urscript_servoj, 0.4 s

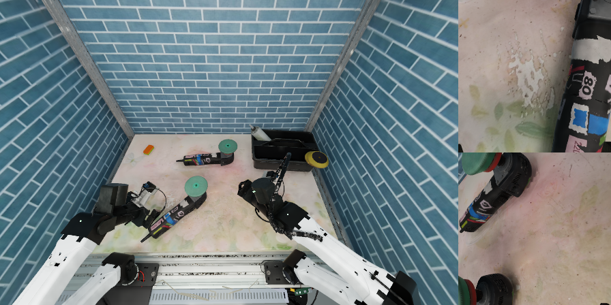R joints 37 57 40 -23 11 62, 268 -145 173, 72 30 -63, -23 -75 -62, 76. L joints -8 44 39 -50 9 23, 210 248 142, 53 -24 -81, -53 -84 -10, 93. Camera -55 -56 798, 64 -2 -77, -1 -100 1
servoj([0.6539, 0.9863, 0.6922, -0.3974, 0.1994, 1.0843]) # right
rq_move(47) # right
servoj([-0.1335, 0.7670, 0.6804, -0.8760, 0.1630, 0.4056]) # left
rq_move(0) # left

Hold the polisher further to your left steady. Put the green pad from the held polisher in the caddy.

servoj([0.8522, 1.0482, 0.7388, -0.3678, 0.2866, 1.3675]) # right
rq_move(49) # right
servoj([-0.1848, 0.7643, 0.6710, -1.0029, 0.2163, 0.4889]) # left
